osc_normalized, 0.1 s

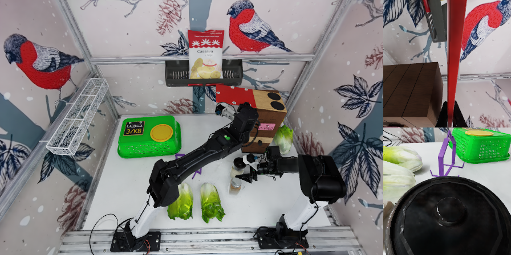R 297 -167 62, 17 92 -35, 98 -18 1, 77. L 425 -166 381, 94 -32 -6, 2 -11 99, 5. Camera -130 67 884, 66 0 -75, -2 -100 -1

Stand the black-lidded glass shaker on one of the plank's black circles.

[0.000, 0.000, 0.000, 0.000, 0.000, 0.000, -0.65, 0.027, -0.009, -0.034, 0.000, 0.000, 0.000, 1.00]
